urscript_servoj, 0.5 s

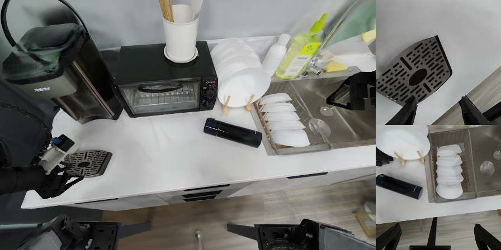R joints -13 76 99 -85 -6 -11, 272 -355 310, 47 0 -88, -1 -100 -1, 93. L joints 35 55 38 -64 24 65, 170 345 97, 36 -25 -90, -53 -85 3, 58. Camera 54 -5 563, 52 1 -85, 1 -100 -1
servoj([-0.2248, 1.3339, 1.7222, -1.4752, -0.1055, -0.1898]) # right
rq_move(0) # right
servoj([0.6043, 0.9652, 0.6689, -1.1090, 0.4197, 1.1263]) # left
rq_move(95) # left

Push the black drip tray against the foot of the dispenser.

servoj([0.5218, 0.6848, 0.5215, -1.0616, 0.2303, 0.5810]) # left
rq_move(96) # left
